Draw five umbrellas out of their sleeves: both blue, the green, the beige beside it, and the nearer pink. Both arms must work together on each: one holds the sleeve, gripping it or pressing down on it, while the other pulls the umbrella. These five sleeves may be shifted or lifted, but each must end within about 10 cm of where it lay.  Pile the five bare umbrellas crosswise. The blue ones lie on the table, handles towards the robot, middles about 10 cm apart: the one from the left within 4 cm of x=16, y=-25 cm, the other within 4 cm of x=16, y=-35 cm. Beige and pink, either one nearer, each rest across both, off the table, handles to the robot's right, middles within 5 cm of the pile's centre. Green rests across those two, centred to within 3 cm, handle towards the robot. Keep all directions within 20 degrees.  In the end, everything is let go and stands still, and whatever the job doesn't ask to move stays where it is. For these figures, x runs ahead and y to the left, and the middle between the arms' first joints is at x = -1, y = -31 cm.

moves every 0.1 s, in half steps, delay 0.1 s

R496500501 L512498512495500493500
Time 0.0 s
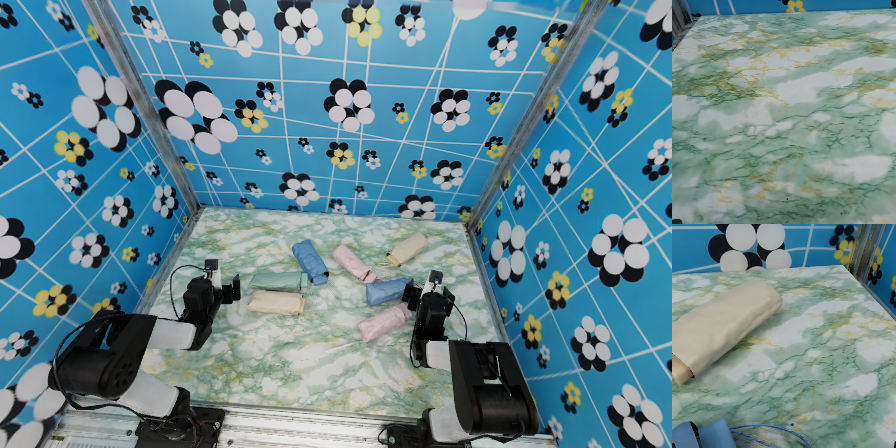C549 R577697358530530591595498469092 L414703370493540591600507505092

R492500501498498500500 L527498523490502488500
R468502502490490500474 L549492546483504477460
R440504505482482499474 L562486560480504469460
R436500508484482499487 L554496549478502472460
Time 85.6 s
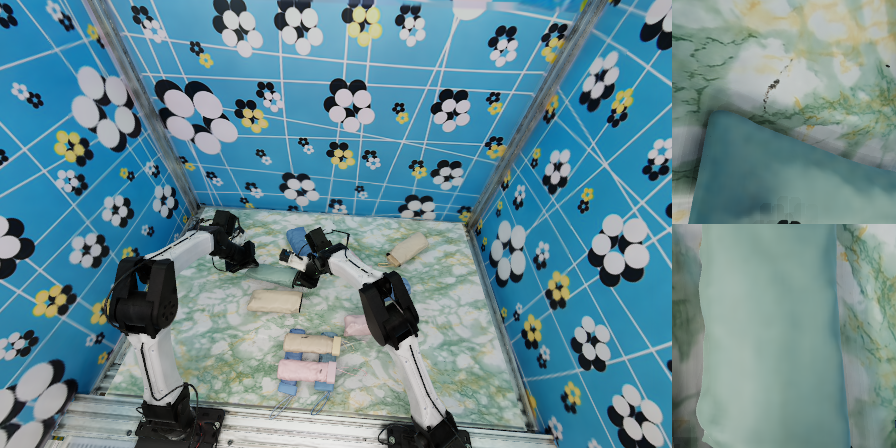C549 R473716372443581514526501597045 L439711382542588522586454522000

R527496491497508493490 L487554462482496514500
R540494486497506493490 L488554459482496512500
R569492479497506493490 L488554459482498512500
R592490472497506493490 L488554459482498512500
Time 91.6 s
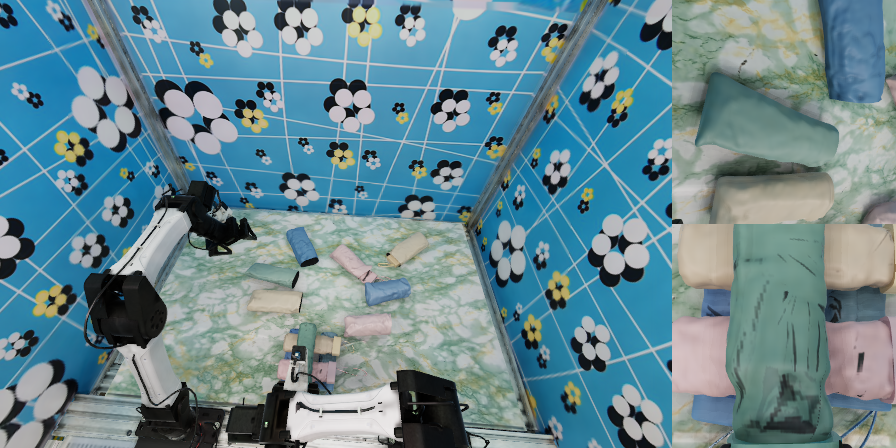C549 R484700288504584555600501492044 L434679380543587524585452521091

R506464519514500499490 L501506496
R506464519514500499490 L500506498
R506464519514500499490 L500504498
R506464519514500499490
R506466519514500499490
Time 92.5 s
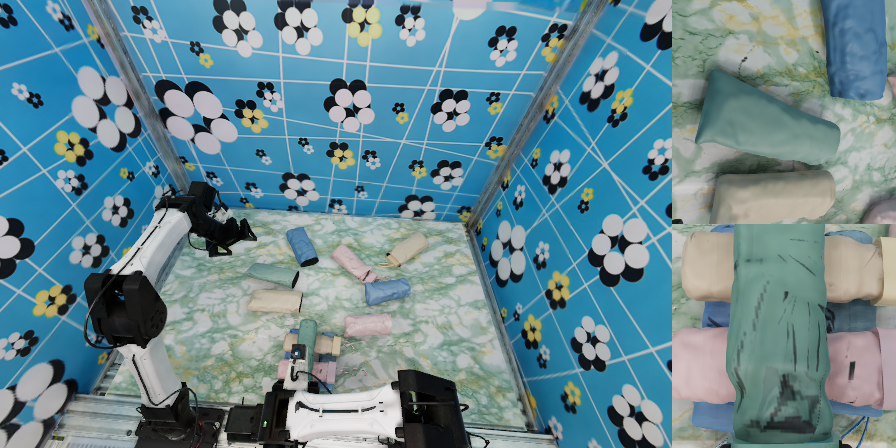C549 R485697289505582557600500491044 L435679380543587524585452521091

R502482510507500503490
R502482510507500503490
R502482510507498503490
R502482510507498503490
R502482510507500503490
R502484510507498503490
R502484510507498503490
R502482510507498503490
R502484510507498503490
R502484510507500503490
R502484510507500503490
R501490508507502503490
R501496508507504503490
R503508507504506501490
R505522507504506501490
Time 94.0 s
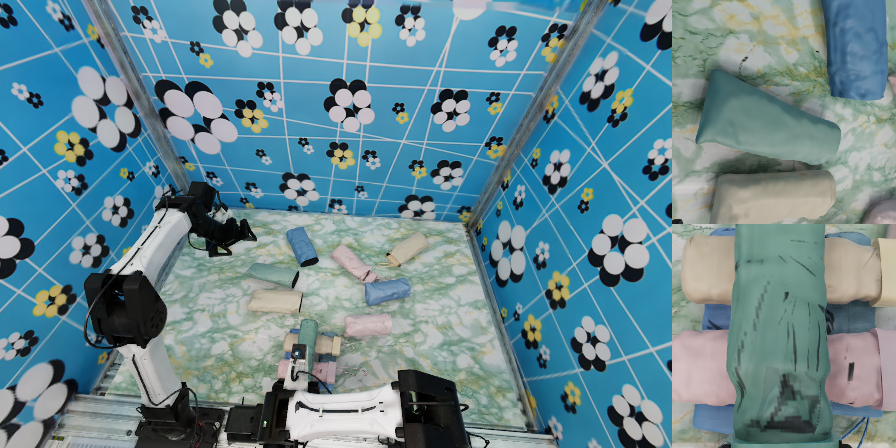C549 R485697289505582557600500490044 L434679380543587524585452521091

R505526507504504499490
R505528505
R505520505
R503514506
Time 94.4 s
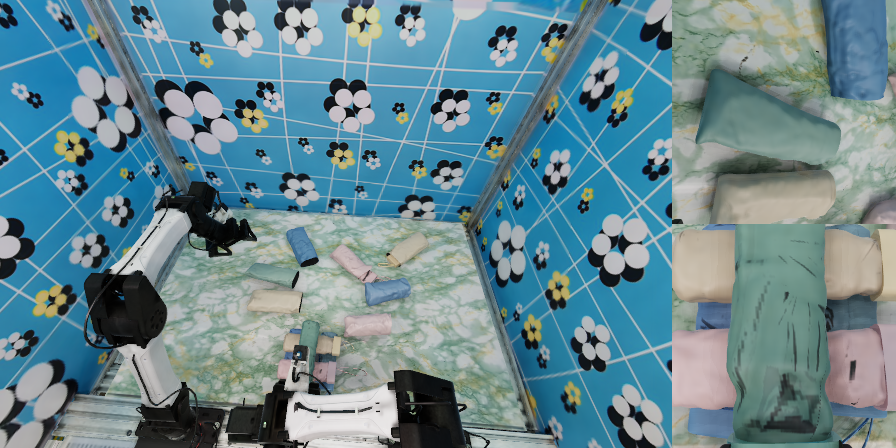C549 R485699289506582557599501488044 L434679380543587524585452521091

R503510506504502499519
R505510507504500499519
R505510507504500499517
R505512503
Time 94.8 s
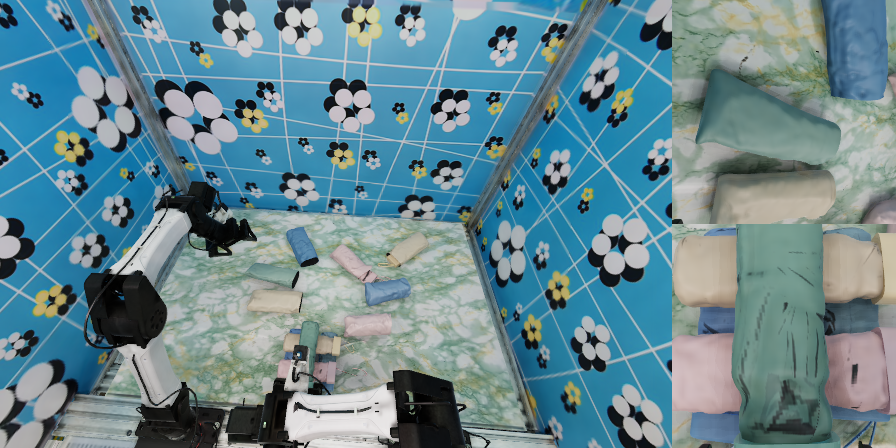C549 R485699290506581559599502488062 L434679380543587524585452521091

R506514501
R508514500
R507506497
R507500493
R507470482
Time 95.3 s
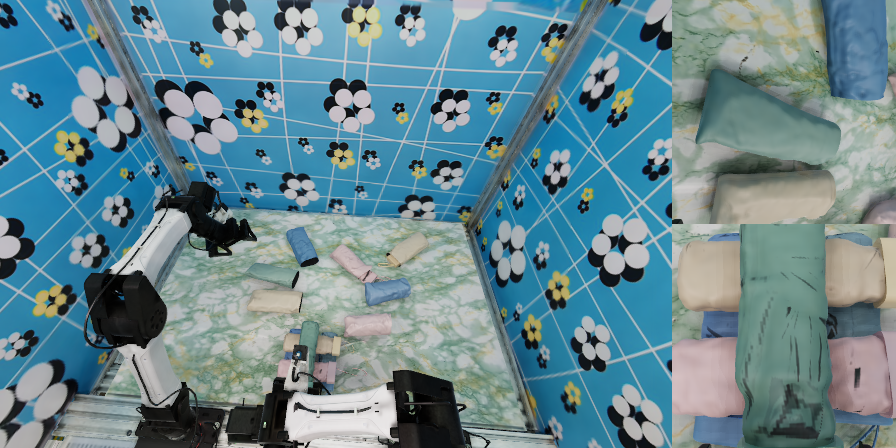C549 R484699290505580560599502488062 L434679380543587524585452521091

R507438474
R518402476497500496530
R537382483497502496530
R563390490499502494515
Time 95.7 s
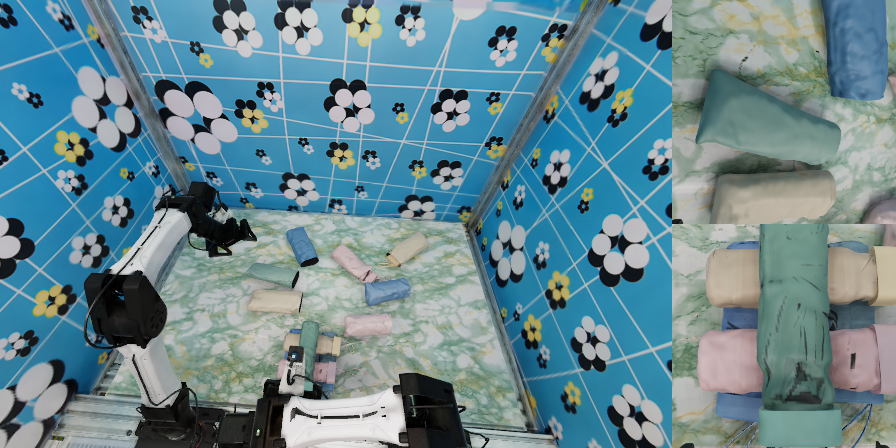C549 R483690287504580560599504488084 L434679380543587524585452521091

R576408492499502492500
R562448494498500488500
R540478497498500488500
R522496496496500491500
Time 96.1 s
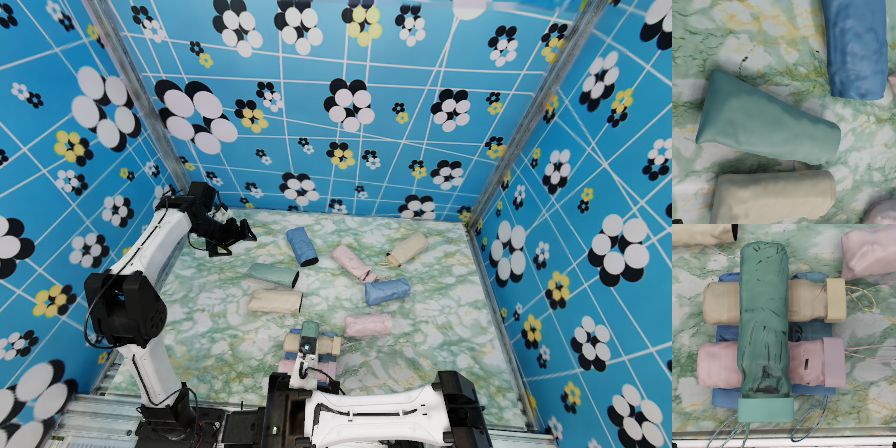C549 R490676287504580560599504487091 L434679380543587524585452521091

R513500495497500494500
R509500496
R507502497
R507502497
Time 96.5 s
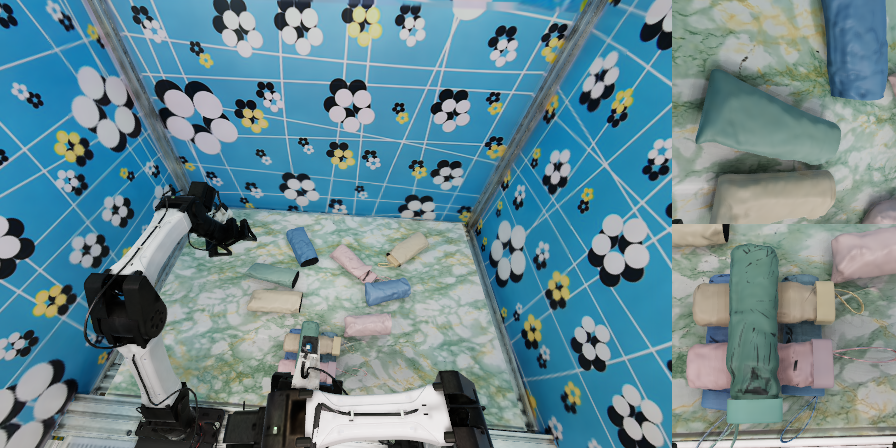C549 R491675287506580560599502487091 L434679380543587524585452521091

R507502497
R506502497
R507502497
R507502497
R506502497
R506502497
R507502497
R507502497
R507502497
R507502497
R506502497
R506502497
R506502497
R506502497
R506502497
R506502497
R506502497
R504502497
R504502497
R504504497
R502504498
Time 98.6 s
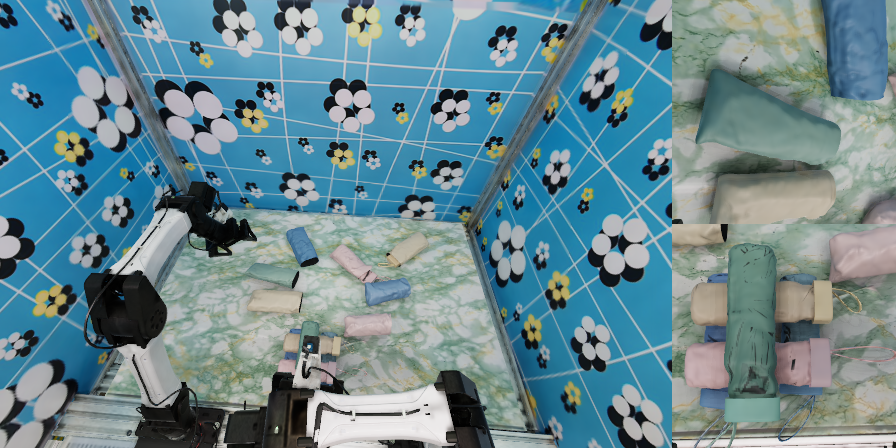C549 R492675287506580560599502487091 L434679380543587524585452521091

R502504498
R502504498
R502504498
hold
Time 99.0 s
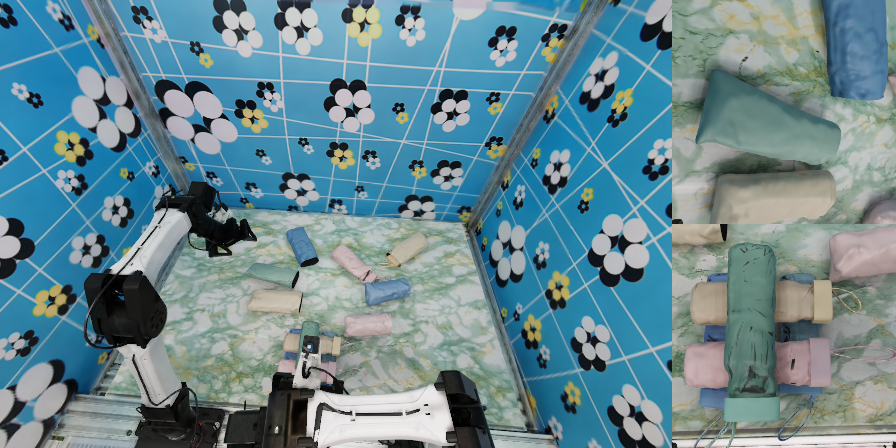C549 R492675287506580559599502487091 L434679380543587524585452521091

hold
hold
hold
hold
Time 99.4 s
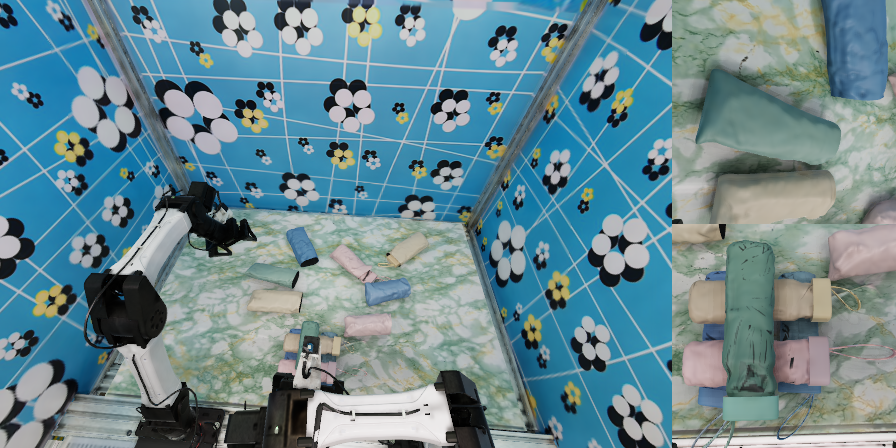C549 R492675286507580559599501487091 L434679380543587524585452521091

hold
hold
hold
hold
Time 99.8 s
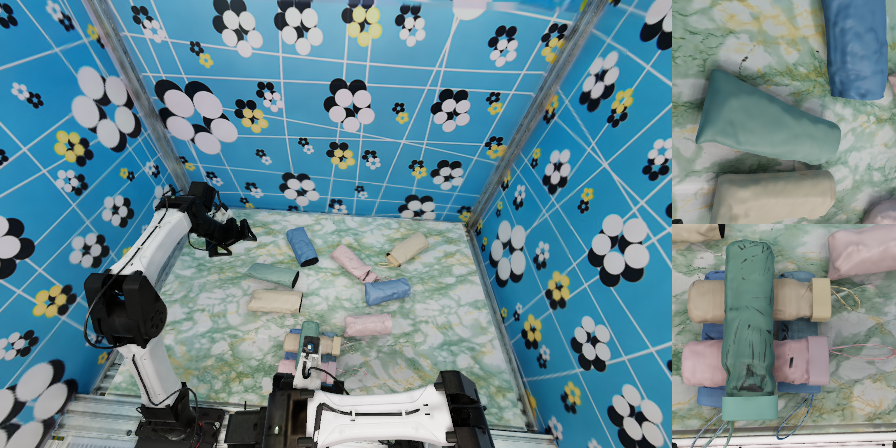C549 R492675286507580559599501487091 L434679380543587524585452521091

done
